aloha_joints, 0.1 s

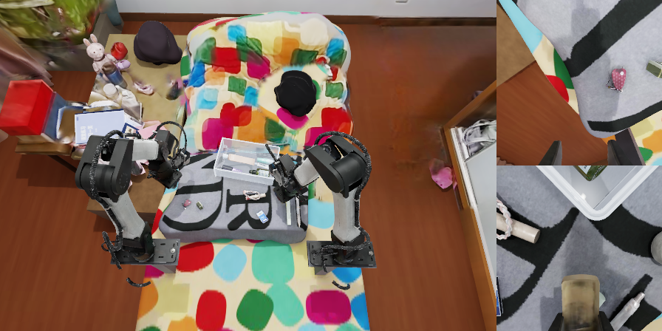R joints 32 115 37 2 -1 -2, 248 -150 70, 18 14 -97, 57 -82 -1, 23. L joints -8 104 46 -33 0 28, 259 277 134, -1 1 -100, -58 -82 0, 33. Camera -188 -24 1132, 47 1 -88, 1 -100 -1
[-0.131, 1.808, 0.799, -0.569, -0.006, 0.482, 0.36, 0.565, 2.013, 0.643, 0.029, -0.018, -0.043, 0.25]

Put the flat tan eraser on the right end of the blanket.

[-0.131, 1.808, 0.799, -0.569, -0.006, 0.482, 0.34, 0.406, 2.108, 0.605, 0.210, -0.004, -0.019, 0.00]
